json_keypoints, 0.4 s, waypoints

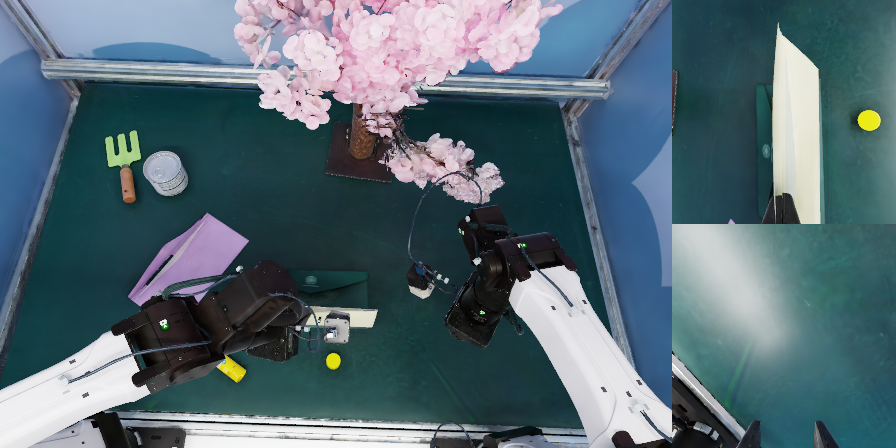R 202 -243 111, -12 6 -99, 84 -52 -13, 31. L 199 10 179, 35 -49 -80, -92 0 -40, 1. Camera 41 -32 843, 42 0 -91, 4 -100 2
{"right": {"points": [216.4, -250.6, 230.0, 180.4, -230.2, 114.5, 223.2, -256.7, 107.7]}, "left": {"points": [156.7, 68.5, 275.3, 188.9, 10.3, 174.9, 208.3, 10.3, 183.4]}}

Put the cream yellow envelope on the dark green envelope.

{"right": {"points": [216.4, -250.6, 230.0, 180.7, -230.3, 114.5, 223.1, -256.6, 107.8]}, "left": {"points": [156.7, 71.1, 266.2, 188.9, 12.9, 165.9, 207.3, 12.8, 173.8]}}
